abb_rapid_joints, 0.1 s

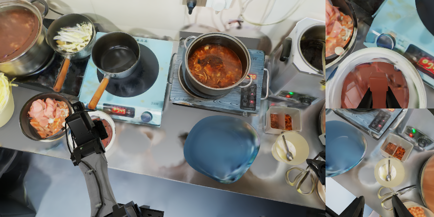R joints -31 76 81 -79 -30 -60, 266 -286 254, 47 31 -83, 55 -83 0, 44. L joints 36 78 48 -25 3 1, 280 432 111, 48 31 -82, 55 -83 1, 19. Camera 89 139 1018, 32 5 -95, 17 -99 0
T_ROB_R: MoveAbsJ [-31.0,75.6,81.1,-78.6,-29.9,-59.6], vmax, fine, tool0;
T_ROB_R: g_MoveTo 44.0;
T_ROB_L: MoveAbsJ [36.0,77.5,47.7,-24.8,2.7,1.4], vmax, fine, tool0;
T_ROB_L: g_MoveTo 19.3;

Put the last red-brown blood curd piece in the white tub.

T_ROB_R: g_MoveTo 43.9;
T_ROB_L: MoveAbsJ [37.0,79.7,45.6,-18.1,2.0,1.9], vmax, fine, tool0;
T_ROB_L: g_MoveTo 18.3;
